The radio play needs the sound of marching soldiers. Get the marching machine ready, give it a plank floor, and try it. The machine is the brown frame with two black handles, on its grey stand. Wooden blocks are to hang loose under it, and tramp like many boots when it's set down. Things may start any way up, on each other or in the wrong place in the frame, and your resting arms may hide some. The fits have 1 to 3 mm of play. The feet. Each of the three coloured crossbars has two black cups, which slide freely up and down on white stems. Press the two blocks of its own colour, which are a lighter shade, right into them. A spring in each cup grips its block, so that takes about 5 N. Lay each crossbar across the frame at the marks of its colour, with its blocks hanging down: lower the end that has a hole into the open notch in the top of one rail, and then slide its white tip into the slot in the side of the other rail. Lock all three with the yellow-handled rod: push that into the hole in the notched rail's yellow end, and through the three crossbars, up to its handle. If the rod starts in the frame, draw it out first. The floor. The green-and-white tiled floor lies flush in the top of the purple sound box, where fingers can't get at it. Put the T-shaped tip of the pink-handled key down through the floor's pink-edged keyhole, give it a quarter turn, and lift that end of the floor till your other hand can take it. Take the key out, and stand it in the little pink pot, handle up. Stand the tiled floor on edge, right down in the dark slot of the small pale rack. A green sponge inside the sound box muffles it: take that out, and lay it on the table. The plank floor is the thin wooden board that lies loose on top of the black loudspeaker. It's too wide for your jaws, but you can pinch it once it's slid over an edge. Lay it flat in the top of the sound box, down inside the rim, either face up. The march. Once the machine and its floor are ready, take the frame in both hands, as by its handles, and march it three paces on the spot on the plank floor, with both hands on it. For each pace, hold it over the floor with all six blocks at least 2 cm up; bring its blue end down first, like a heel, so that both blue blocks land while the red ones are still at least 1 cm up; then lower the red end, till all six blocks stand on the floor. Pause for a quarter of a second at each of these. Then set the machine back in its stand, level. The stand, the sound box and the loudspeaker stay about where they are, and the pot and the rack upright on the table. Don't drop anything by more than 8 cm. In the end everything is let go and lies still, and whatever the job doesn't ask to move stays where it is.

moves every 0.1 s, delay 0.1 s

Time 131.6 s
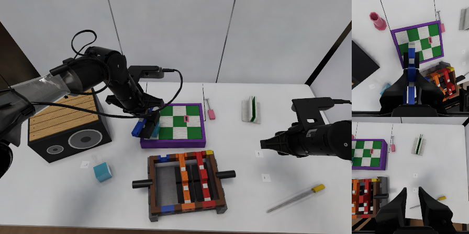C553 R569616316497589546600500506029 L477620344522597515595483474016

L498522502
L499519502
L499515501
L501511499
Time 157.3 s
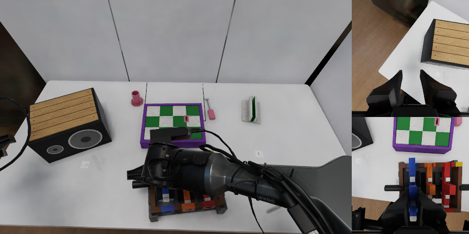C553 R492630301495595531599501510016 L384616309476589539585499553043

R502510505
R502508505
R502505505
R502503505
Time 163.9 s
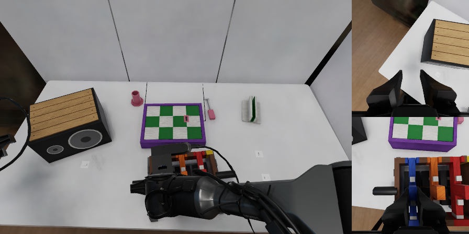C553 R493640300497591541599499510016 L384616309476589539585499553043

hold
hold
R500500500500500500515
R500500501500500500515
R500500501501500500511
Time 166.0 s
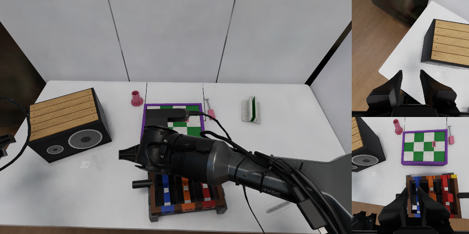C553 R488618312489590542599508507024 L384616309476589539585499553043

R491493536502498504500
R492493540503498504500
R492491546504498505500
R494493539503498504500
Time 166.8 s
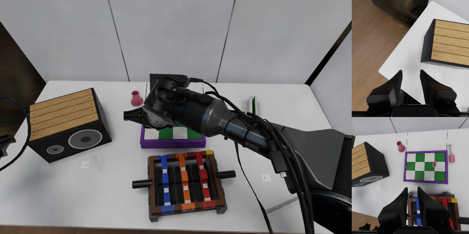C553 R487613333484588545599513508024 L384616309476589539585499553043

R503496539504499502500
R506497542504498502500
R509497547505498502500
R507498539505498502500
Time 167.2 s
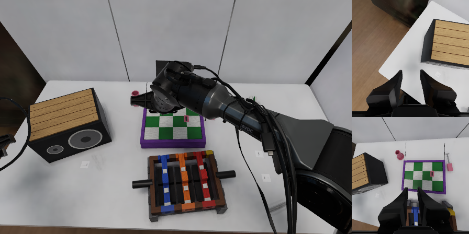C553 R490612346484586548599514508024 L384616309476589539585499553043

R509499538505499502500
R512499541505499501500
R514500545505499501500
R512500538505499501500
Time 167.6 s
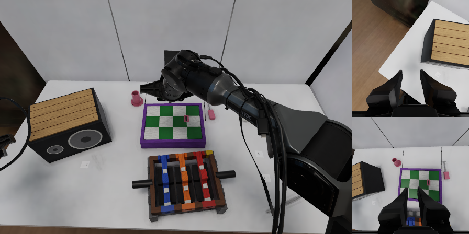C553 R495612357483585550599514509024 L384616309476589539585499553043

R515501537505499500500
R518502538505499500500
R521503542505498500500
R516502533504499500500
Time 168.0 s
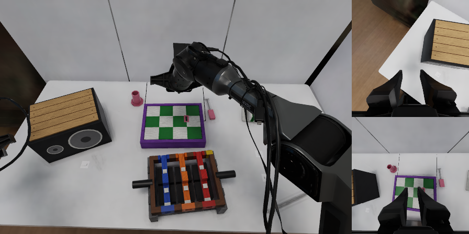C553 R500613365485584552599513509024 L384616309476589539585499553043

R518507530503499499500
R523512530502499498500
R525516530502499498500
R529522529501499497500
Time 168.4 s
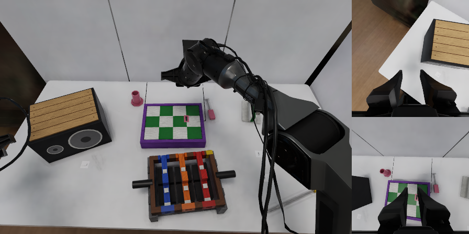C553 R509616374487585552599510509024 L384616309476589539585499553043

R530526525500499497500
R530529522498499496500
R522524517499499497500
R522527513498499497500
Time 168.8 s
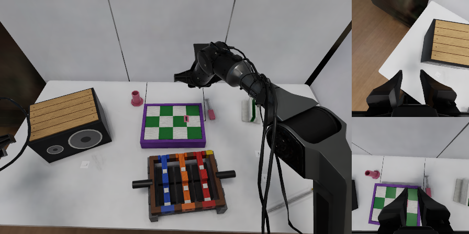C553 R519624380490587549599506508024 L384616309476589539585499553043

R523530511497499497500
R525533511496499497500
R522529510497499498500
R519527508497499498500
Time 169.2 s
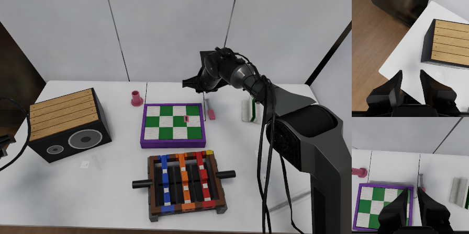C553 R526633381494590544600503508024 L384616309476589539585499553043

R516523507498499499500
R514521507498499499500
R513520507
R511517507499500499500
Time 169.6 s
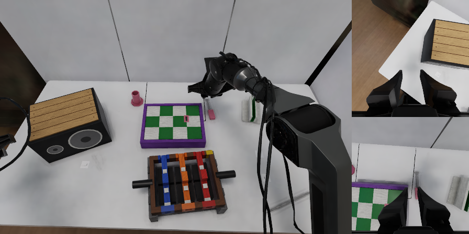C553 R531639381495592539600501509024 L384616309476589539585499553043

R509514506
R508512506
R508511506500499500500
R509511507
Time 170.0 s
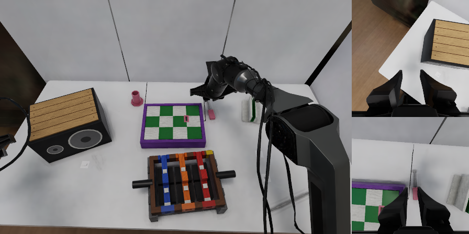C553 R533643380496593537600501508024 L384616309476589539585499553043

R509512507500499499500
R507510507
R505507507
R504504507
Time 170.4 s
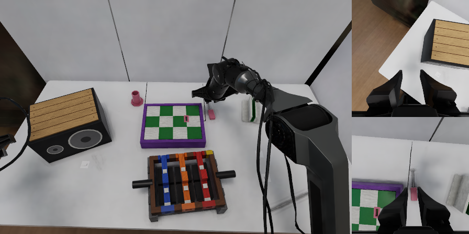C553 R534645380497593536600500509024 L384616309476589539585499553043

R504503507
R504503507
R504502507
R503502507
R501500506
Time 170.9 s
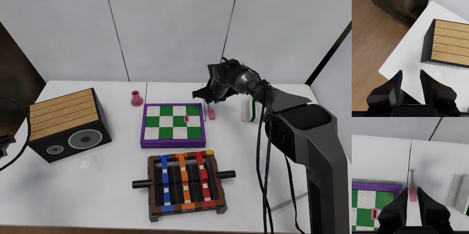C553 R535646380497594535600500509024 L384616309476589539585499553043

R500499504
R499498502
hold
hold
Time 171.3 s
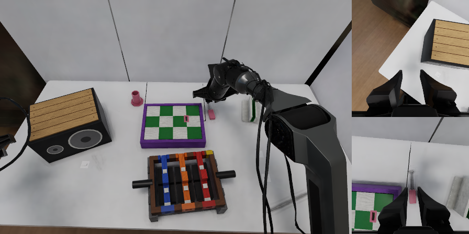C553 R535646382497593536600500509024 L384616309476589539585499553043

hold
R499509504
R499518508500498500500
R498522509
R499519506
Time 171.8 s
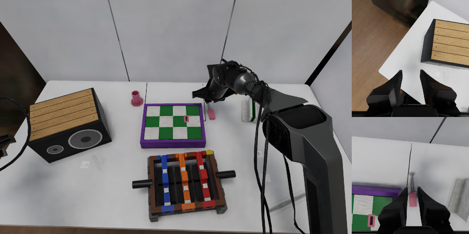C553 R535649383497593537599500510024 L384616309476589539585499553043

R499515505500499501500
R498511505
R498510505
R498510504500499501500
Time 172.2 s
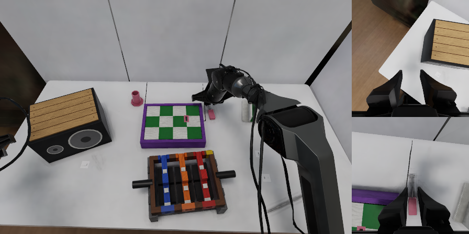C553 R535654385496593537599500512024 L384616309476589539585499553043

R499507502
R499507502
R499507503
R499508503
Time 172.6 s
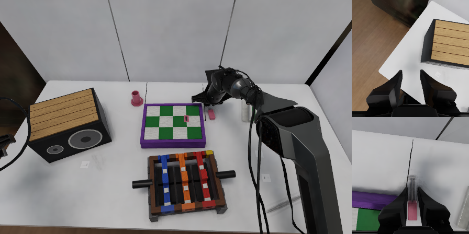C553 R535657386495593537599500513024 L384616309476589539585499553043

R499507502
R499504500
R499502500
R499501500500500500476
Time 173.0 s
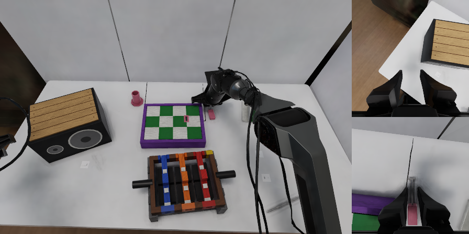C553 R535658387495593537599500513024 L384616309476589539585499553043

R499501500500500500476
R499501499499500501491
hold
hold
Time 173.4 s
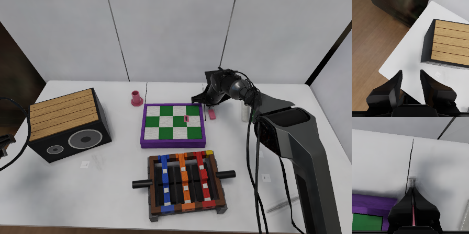C553 R535658387495593537599500513003 L384616309476589539585499553043

hold
hold
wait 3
R500491499
R499482499
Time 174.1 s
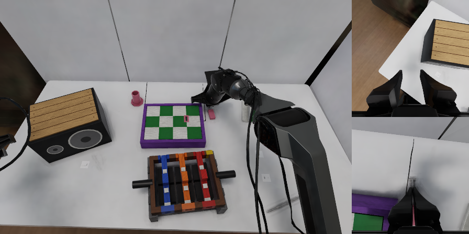C553 R534658387495593537599500513003 L384616309476589539585499553043

R500478500500502501497 L502497515501502501492
R500476500500504503497 L504494530502504502492
R500475501500505505497 L504491541503505502500
R500480501500505505497 L501491535504503502500
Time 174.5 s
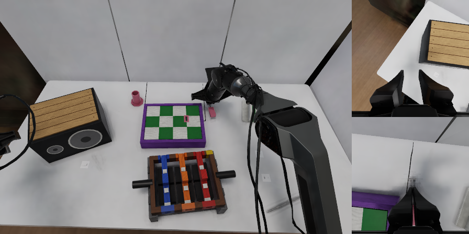C553 R534654387494593536599501512003 L386616313477589540587500550036

R500483501500507507497 L504491536504503502500
R499484501500509509497 L508492539504503502500
R498483501499511511497 L510491544505504502500
R499485500499509509497 L507492534505503502500
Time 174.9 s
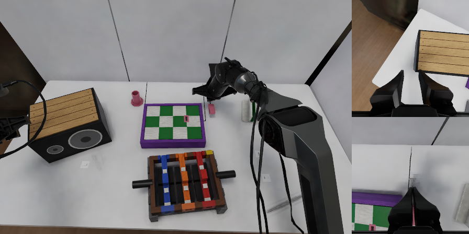C553 R534650388490593536599509505003 L389614324477587544589500546036

R499486500499509509497 L510493534505503502500
R498485500499510509497 L514493537505504502500
R498484501498511511497 L518493542506504501500
R498486500498509509497 L513494533505503501500
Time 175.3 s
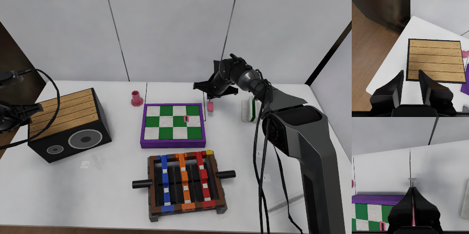C553 R534647388485592536598518495003 L394613335478585548591500542036

R499487500498509509497 L515495532505503501500
R499486500498510510497 L519495534505504500500
R498484500498511511497 L525494539506505500500
R498486500498509509497 L519495531505504500500
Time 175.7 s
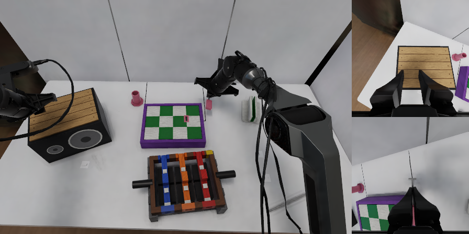C553 R533646388480591536595526486003 L399612343480583551592499538036

R498487499497509509497 L521495530505504500500
R499488498497509509497 L524496531505504500500
R499487498496510511497 L530495535506505500500
R499488499497508508497 L523496527505504500500
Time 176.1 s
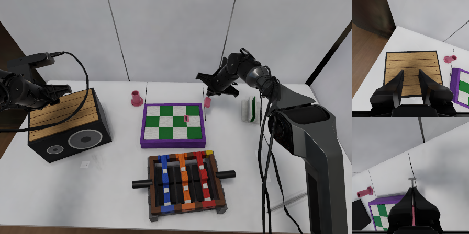C553 R533643389474590536590536474003 L409611353483581556594497533036

R499490498496508509497 L524496526505504499500
R498490497496509509497 L528497527506504499500
R498489497496510511497 L535497530506505498500
R499490497497508508497 L527497524505504498500
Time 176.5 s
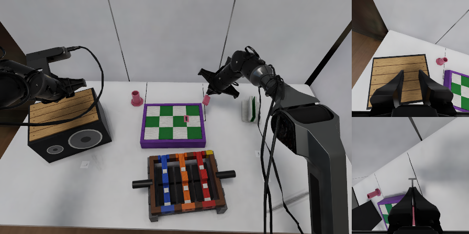C553 R533642389470589535584542466003 L416611359486579560596495529036

R499492497496508509497 L528497523505504498500
R499493497495509509497 L532497523505504498500
R499493496494510511497 L538497525506505498500
R499495495495508508497 L529497520505504499500
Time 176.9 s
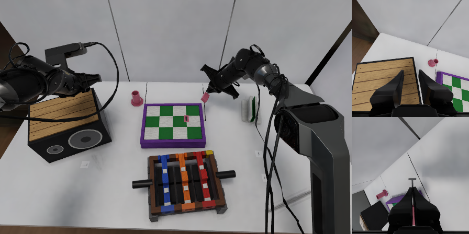C553 R532639389464586535575550456003 L428611366491576564597492523036

R499495494494508508497 L530498519505505498500
R499495494493508509497 L534498519505505498500
R499495494492509510497 L541498520505506497500
R500495494494507508497 L533498516505504498500
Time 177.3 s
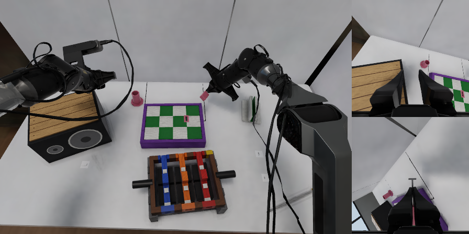C553 R532638388459585534565553446003 L439611371496574567598490518036

R499496494494508508497 L533498515505504497500
R499497493493508509497 L536499515505505497500
R499496494492509510497 L543499515505506497500
R500496495494507508497 L534498512504505497500
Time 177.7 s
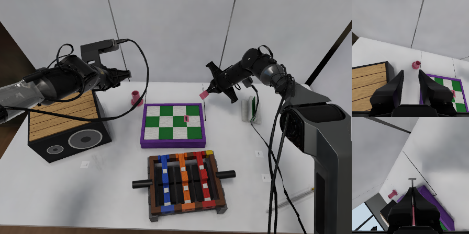C553 R532638387454583533555555438003 L450612374501572570598487512036

R500496494493508508497 L534498510504505497500
R499498493492508509497 L537499510504505497500
R499498492491509510497 L544500510504506496500
R499497493493507508497 L535499509504505497500
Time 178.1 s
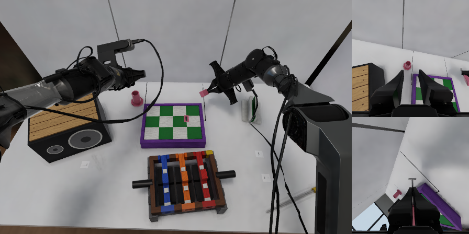C553 R532638387450580532544556430003 L462613376507570571598484507036

R499497493493507508497 L535499507504505497500
R499498493492507509497 L538499506504505496500
R499498492491509510497 L545500505504506496500
R499498493492507507497 L536500504503505496500
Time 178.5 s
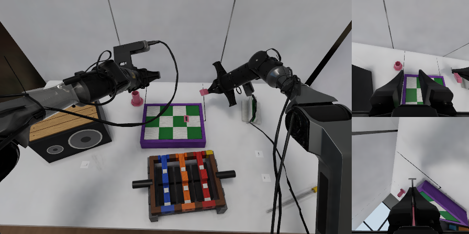C553 R532638386446578532535555424003 L472613377512568573598481502036

R499499493492507507497 L536500502503505496500
R498499493491507508497 L538500501503505496500
R499500492490508510497 L544500501504506496500
R499500493492507508497 L536500501503505497500
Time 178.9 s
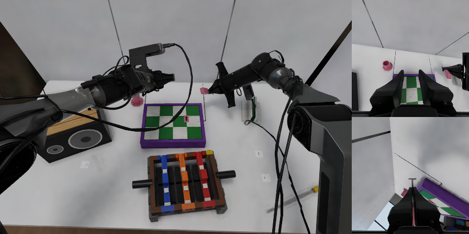C553 R533638385442576531522551417003 L485615376519565573597477495036

R499502493491507508497 L536500499503505496500
R499502493491507509497 L538501497503505496500
R499502492490508510497 L544501495503506495500
R499503492491506508497 L535500497502506496500
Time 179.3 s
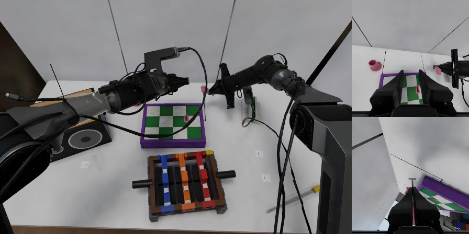C553 R533638385439573531513547413003 L495616375524564573596475491036

R499504492490506508497 L535500495502506496500
R499504492489507508497 L537500494502506496500
R499506492488508509497 L543502491502506495500
R499507492490506508497 L535501493502505496500
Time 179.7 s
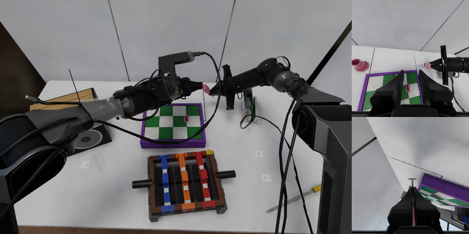C553 R533639384435570530501540408003 L508617371532562572594471483036

R499508492490506508497 L531502496502504496500
R499508492489506509497 L527503499502504497500
R499507492489507509497 L526503500502503497500
R499506492490506508497 L523503500501503497500
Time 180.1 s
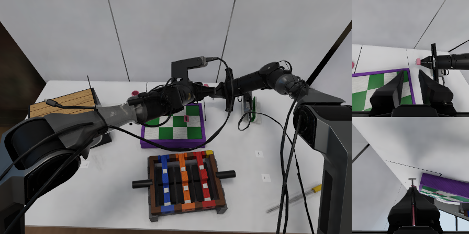C553 R534641383432567530490533406003 L518619369536560571593468479036

R499505493492504505497 L518503503501503498500
R498503494495502503497 L514502506
R498503494496500502497 L511503507
R498502494496500502497 L509503507
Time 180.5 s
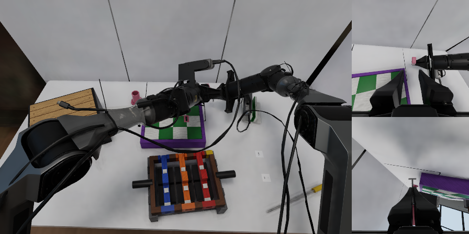C553 R534641383431565530485528405003 L522620369539559571592467477036

R497502494496500502497 L509504507
R498502495497500501497 L508504507
R498501496 L507503507
R499501498 L505501505
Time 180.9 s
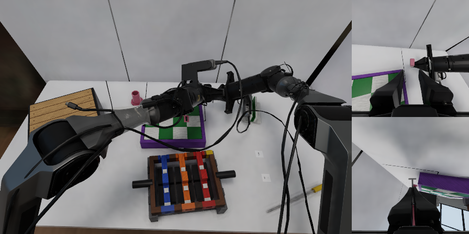C553 R534642382430565528484525404003 L525622371539559571591467477036

L503500504
L501499503
L501499503
L501500503
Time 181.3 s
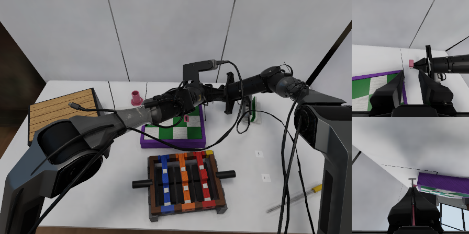C553 R534642381430565528484524404003 L526623371540559571591467476036

L501500503
hold
hold
hold
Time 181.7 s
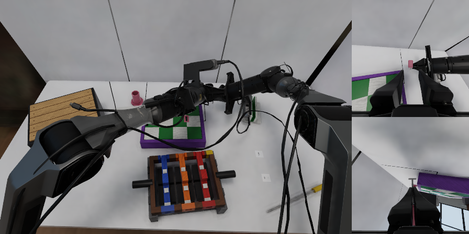C553 R534642381430565528484524404003 L527623372540558571591466476036

hold
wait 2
L501504507501499499500
L504508513
L505510515
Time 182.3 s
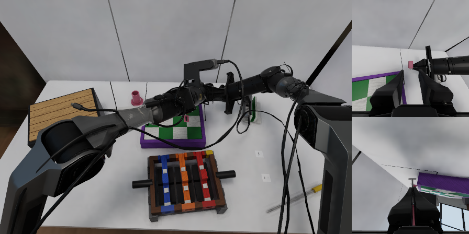C553 R534642381430565528484524404003 L527623373540558571591466476036

L504507511
L504505508
L504504507
L504504507
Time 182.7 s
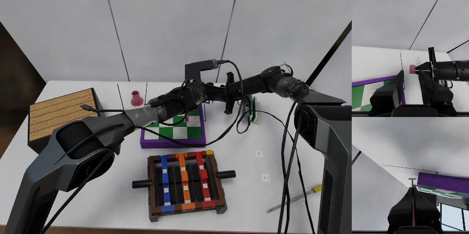C553 R534642381430565528484524404003 L528626377540558571591466477036

L503505507
L502505507
L502505506
L503504506
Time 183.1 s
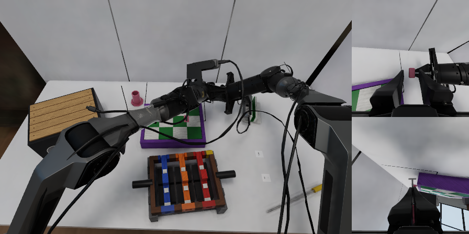C553 R534642381430565528484524404003 L530628379540557571591466476036

L502503504
L501501502
L500500500500499500464
L500499500500499500464
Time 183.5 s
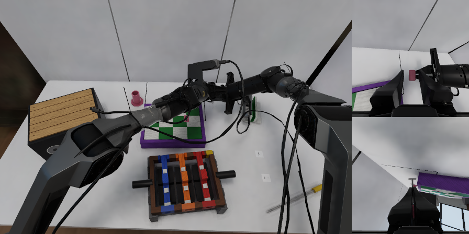C553 R534642381430565528484524404003 L530629381540558571591466477028

L500499500500499500480
L500499500500500500487
L499500500500500500487
L500500500500500500487
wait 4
R500499500500500500521
R500499500500500500521
